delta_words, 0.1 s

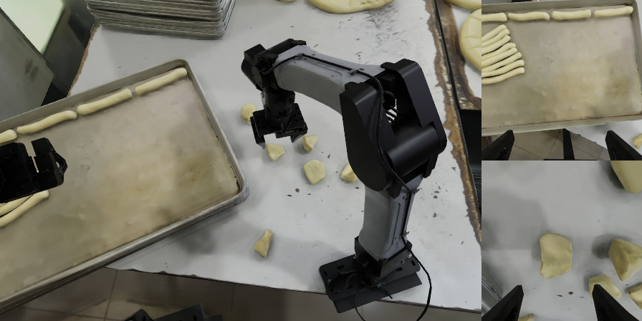R 48 648 358, 2 100 -9, 98 0 19, 69. L -342 399 176, -14 89 44, 95 -1 32, 95. Camera 719, -6 90 43, 100 6 0

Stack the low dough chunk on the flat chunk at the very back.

R right 2 down 1 near 4 tipnear 1 close 1
